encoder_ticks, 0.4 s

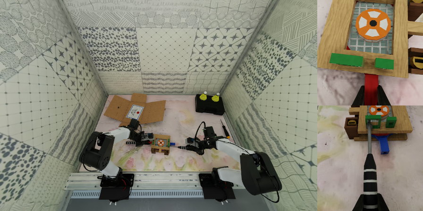R joints 8 73 27 -28 -47 -70, 186 -156 46, 6 74 -67, 99 -10 -2, 18. L joints -17 91 41 -27 39 71, 232 126 26, -3 -66 -75, -100 3 2, 16. Camera -94 53 859, 63 0 -77, 0 -100 0
2138,2884,2350,1733,1512,1253,18,1857,3086,2516,1743,2492,2850,16

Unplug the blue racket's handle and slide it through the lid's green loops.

2134,2850,2348,1726,1523,1270,2,1857,3086,2515,1741,2495,2847,4
